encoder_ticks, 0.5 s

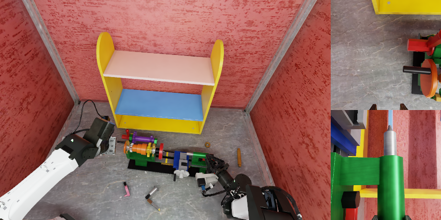R joints -7 89 3 83 -40 -91, 307 -235 144, 84 54 -4, 4 1 100, 26. L joints -26 75 69 -53 -18 -22, 312 209 221, 58 6 -81, 3 -100 -4, 22. Camera -60 -33 882, 66 0 -75, 4 -100 3
1966,3064,2084,2993,1596,1014,26,1754,2896,2831,1448,1847,1795,22

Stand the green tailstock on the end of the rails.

1963,3047,2084,2946,1599,1016,0,1754,2896,2831,1448,1847,1795,22
